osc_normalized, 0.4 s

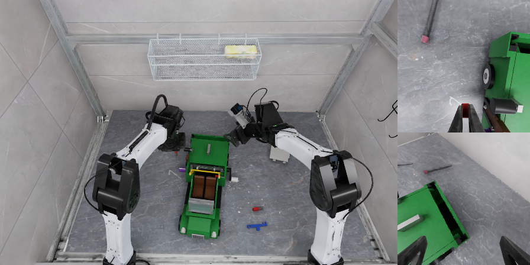R 503 -71 162, 52 61 -60, 76 -65 0, 90. L 444 164 122, 33 -5 -94, -1 -100 5, 9. Camera -111 65 899, 63 0 -78, 0 -100 0

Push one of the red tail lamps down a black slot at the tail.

[-0.002, 0.001, -0.003, 0.000, 0.000, 0.000, -0.93, 0.161, -0.172, 0.060, 0.013, -0.288, -0.069, 1.00]
